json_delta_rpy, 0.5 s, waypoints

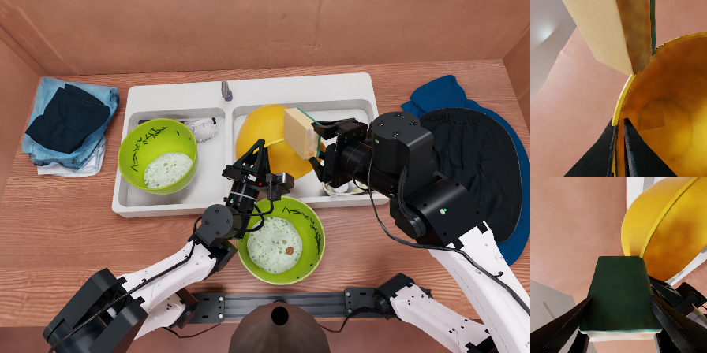R 281 -58 377, 67 60 -44, -58 4 -82, 55. L 308 38 306, 90 -37 23, 2 -50 -87, 6. Camera 3 19 887, 38 2 -93, -3 -100 -4

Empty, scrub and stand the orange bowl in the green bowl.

{"right": {"position": {"x": 15.0, "y": -4.2, "z": 20.2}, "rotation": {"roll": -1.0, "pitch": 2.2, "yaw": -0.9}, "grip": 0.16}, "left": {"position": {"x": 0.0, "y": 0.0, "z": 0.3}, "rotation": {"roll": -0.2, "pitch": 0.3, "yaw": -0.4}, "grip": 0.00}}
